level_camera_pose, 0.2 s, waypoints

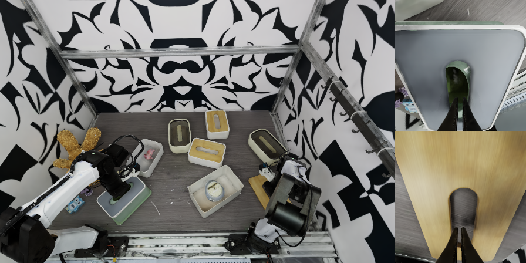R 329 862 332, -2 100 -3, 93 3 35, 8. L -329 773 306, -2 100 -4, 77 -1 -64, 8. Camera 888, -1 77 63, 100 1 0
R582715333498600497593503535008 L418693326498600496577499436008

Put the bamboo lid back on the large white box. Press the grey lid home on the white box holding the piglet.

R583719334499600499593501536007 L418697328499600499577500437007
